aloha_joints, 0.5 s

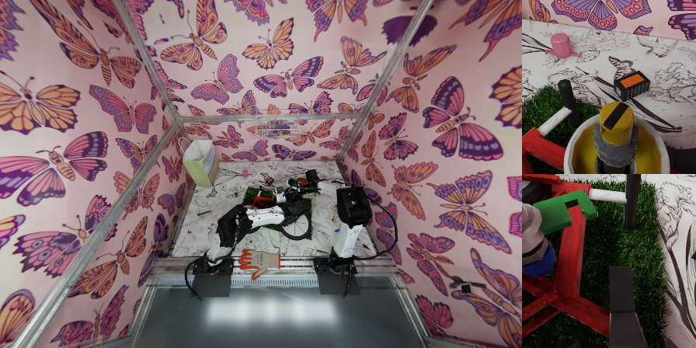R joints 10 113 69 -22 -53 -60, 383 -103 87, 10 84 -53, 99 -12 0, 44. L joints -65 119 86 -34 -69 -64, 328 -24 147, 90 27 -34, 28 -96 -1, 22. Camera -116 49 883, 64 1 -77, 0 -100 -2
[-1.138, 2.083, 1.498, -0.586, -1.199, -1.121, 0.24, 0.182, 1.969, 1.206, -0.387, -0.933, -1.054, 0.48]

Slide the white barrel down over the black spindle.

[-1.138, 2.083, 1.498, -0.586, -1.199, -1.121, 0.00, 0.186, 1.971, 1.205, -0.361, -0.927, -1.041, 0.48]
